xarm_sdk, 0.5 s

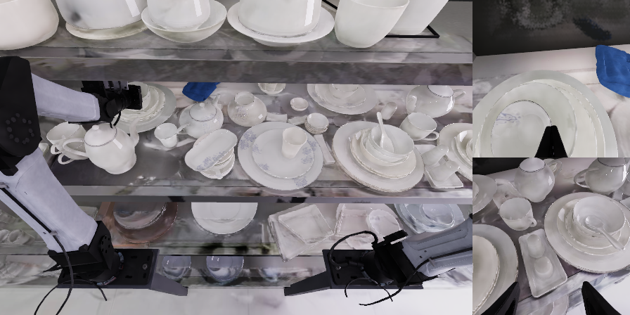R 204 -611 159, 75 -32 -58, -40 -92 -2, 66. L 506 348 117, 89 -3 -46, -6 -100 -6, 2. Camera -77 21 566, 58 -1 -81, 0 -100 1
right.set_servo_cartesian([204.2, -610.8, 158.7, -178.2, -54.8, -25.2])
right.set_gripper_position(591)
left.set_servo_cartesian([506.0, 348.3, 117.2, -172.2, -62.6, -10.7])
left.set_gripper_position(20)

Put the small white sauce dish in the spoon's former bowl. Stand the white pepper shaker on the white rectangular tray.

right.set_servo_cartesian([197.7, -611.4, 173.1, -179.3, -55.2, -24.8])
right.set_gripper_position(595)
left.set_servo_cartesian([508.0, 347.3, 118.1, -173.3, -62.3, -10.2])
left.set_gripper_position(0)
